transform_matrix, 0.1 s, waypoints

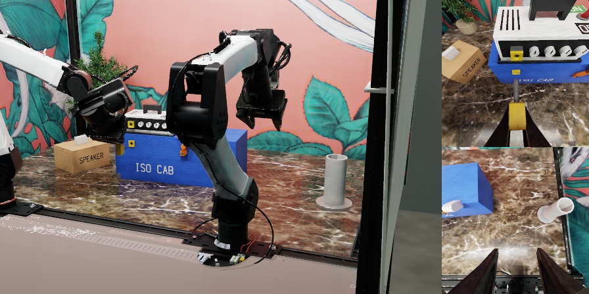R 213 -311 222, 57 -1 -82, -2 -100 0, 59. L 232 103 141, 76 5 -65, 6 -100 -1, 17. Camera -973 -642 518, 90 34 -27, 35 -94 0
right matrix: 0.824 -0.017 0.566 0.213 -0.012 -1.000 -0.013 -0.311 0.567 0.005 -0.824 0.222; gripper: 0.059
left matrix: 0.647 0.064 0.760 0.232 0.036 -0.998 0.053 0.103 0.761 -0.008 -0.648 0.141; gripper: 0.017

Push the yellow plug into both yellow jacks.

right matrix: 0.823 -0.018 0.567 0.213 -0.013 -1.000 -0.012 -0.311 0.568 0.003 -0.823 0.222; gripper: 0.060
left matrix: 0.650 0.070 0.757 0.233 0.042 -0.998 0.056 0.105 0.759 -0.005 -0.651 0.141; gripper: 0.000
